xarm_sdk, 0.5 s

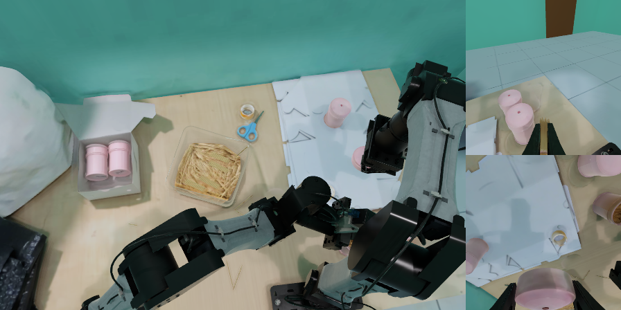R 258 -365 182, 3 7 -100, -90 43 1, 56. L 100 -344 147, -41 -90 -15, -91 42 -3, 9. Camera 14 -44 849, 39 -5 -92, -12 -99 0
right.set_servo_cartesian([258.3, -365.0, 182.0, 179.7, 4.5, -115.7])
right.set_gripper_position(520)
left.set_servo_cartesian([99.9, -343.7, 147.4, -167.4, -80.9, -127.4])
left.set_gripper_position(83)

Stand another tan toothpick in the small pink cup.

right.set_gripper_position(466)
left.set_servo_cartesian([98.8, -345.4, 146.6, -165.7, -80.9, -129.1])
left.set_gripper_position(55)
